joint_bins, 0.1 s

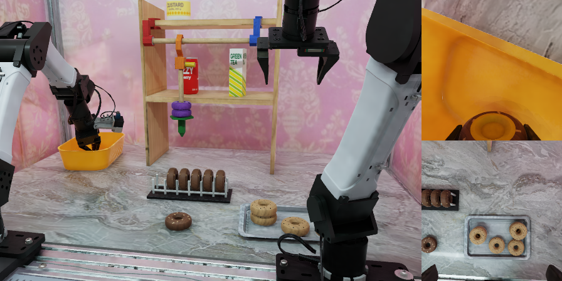R joints 28 67 89 -87 11 22, 211 -231 302, 45 2 -89, 6 -100 0, 95. L joints 7 125 92 -25 3 70, 534 362 51, 52 1 -85, -77 -43 -47, 55. Camera -508 -185 358, 96 15 -25, 16 -99 0

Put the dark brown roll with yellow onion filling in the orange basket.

128 128 128 128 128 128 255 128 128 128 128 128 128 114
